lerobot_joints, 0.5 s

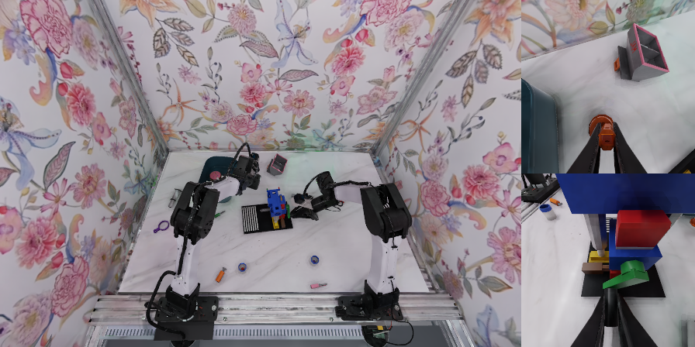R joints 13 121 71 -32 -55 -80, 341 -82 37, -11 81 -57, 99 13 -1, 16. L joints -22 123 82 -4 1 0, 516 94 66, 65 -27 -71, -38 -93 0, 17. Camera -124 71 882, 63 -1 -77, 0 -100 1
{"right_j1.pos": 12.9, "right_j2.pos": 121.1, "right_j3.pos": 70.8, "right_j4.pos": -31.7, "right_j5.pos": -54.7, "right_j6.pos": -80.1, "right_grip.pos": 17, "left_j1.pos": -21.9, "left_j2.pos": 122.8, "left_j3.pos": 82.4, "left_j4.pos": -4.4, "left_j5.pos": 0.9, "left_j6.pos": 0.0, "left_grip.pos": 18}

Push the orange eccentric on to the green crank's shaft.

{"right_j1.pos": 13.0, "right_j2.pos": 120.7, "right_j3.pos": 70.3, "right_j4.pos": -31.0, "right_j5.pos": -54.5, "right_j6.pos": -79.7, "right_grip.pos": 10, "left_j1.pos": -20.8, "left_j2.pos": 108.6, "left_j3.pos": 71.7, "left_j4.pos": -9.9, "left_j5.pos": 7.7, "left_j6.pos": -10.2, "left_grip.pos": 0}
